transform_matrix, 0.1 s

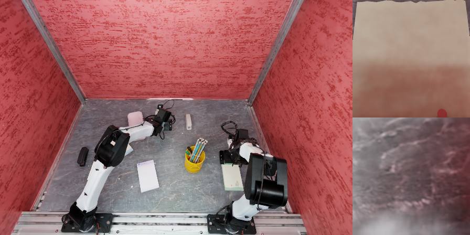R 291 -356 20, 22 0 -98, -1 -100 0, 93. L 535 27 20, 70 1 -72, 0 -100 -1, 92. Camera -114 -62 882, 63 0 -78, 1 -100 1
right matrix: 0.976 -0.005 0.220 0.291 -0.006 -1.000 0.003 -0.356 0.220 -0.004 -0.976 0.020; gripper: 0.093
left matrix: 0.719 0.000 0.695 0.535 -0.008 -1.000 0.009 0.027 0.695 -0.013 -0.719 0.020; gripper: 0.092

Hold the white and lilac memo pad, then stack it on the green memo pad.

right matrix: 0.974 -0.006 0.226 0.293 -0.007 -1.000 0.003 -0.356 0.226 -0.005 -0.974 0.026; gripper: 0.094
left matrix: 0.719 0.000 0.695 0.534 -0.008 -1.000 0.009 0.027 0.695 -0.013 -0.719 0.024; gripper: 0.094
